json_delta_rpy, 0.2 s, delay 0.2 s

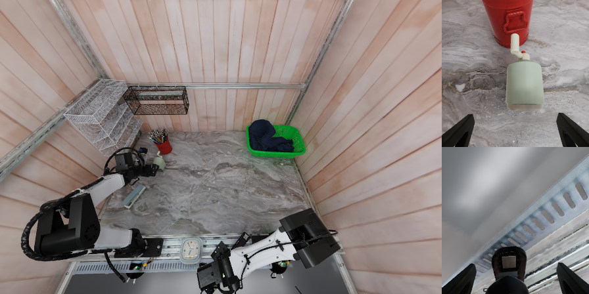R -51 -89 29, 7 -1 -100, 69 72 4, 86. L 380 341 93, 68 -12 -73, -18 -98 -1, 88. Camera -46 -59 799, 62 -1 -78, -2 -100 0

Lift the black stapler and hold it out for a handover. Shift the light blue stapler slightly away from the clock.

{"right": {"position": {"x": -0.1, "y": -0.2, "z": -0.4}, "rotation": {"roll": -0.2, "pitch": 0.1, "yaw": 0.0}, "grip": 0.79}, "left": {"position": {"x": -19.5, "y": 15.1, "z": 1.3}, "rotation": {"roll": 1.1, "pitch": 4.7, "yaw": -1.7}}}
